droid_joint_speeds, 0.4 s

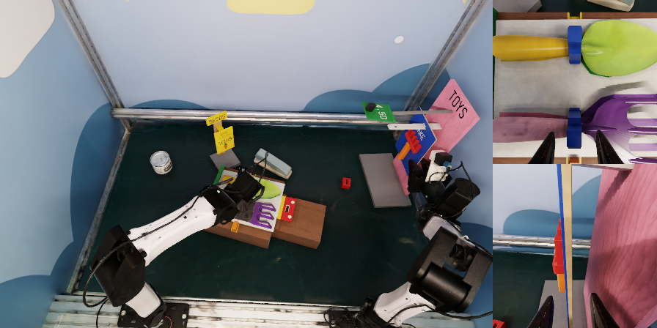R joints -36 96 49 36 -39 -9, 435 -483 204, 99 7 -14, 8 -100 3, 33. L joints -43 93 73 -45 -14 -28, 301 65 134, 46 -11 -88, -23 -97 0, 41. Camera -100 17 963, 56 4 -83, 4 -100 -1

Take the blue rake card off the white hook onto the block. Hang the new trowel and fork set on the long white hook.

[0.00, 0.00, 0.00, 0.00, 0.00, 0.00, 1.00, 0.00, 0.00, -0.01, 0.01, 0.00, 0.00, 0.99]
